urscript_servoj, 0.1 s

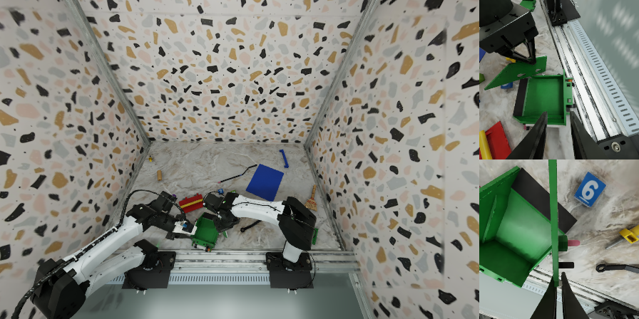R joints 64 97 68 -55 -6 39, 125 -11 65, -5 12 -99, 42 -90 -13, 7. L joints -28 51 31 -53 43 73, 87 127 104, -14 -70 -70, -96 27 -8, 33. Camera -133 -52 872, 64 -3 -76, 0 -100 4
servoj([1.1175, 1.7010, 1.1786, -0.9606, -0.1027, 0.6816]) # right
rq_move(237) # right
servoj([-0.4973, 0.8951, 0.5368, -0.9318, 0.7564, 1.2767]) # left
rq_move(164) # left

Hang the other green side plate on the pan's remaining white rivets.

servoj([1.1067, 1.7555, 1.2022, -1.0287, -0.2274, 0.7988]) # right
rq_move(253) # right
servoj([-0.5121, 0.9212, 0.5140, -0.9394, 0.7598, 1.2662]) # left
rq_move(162) # left
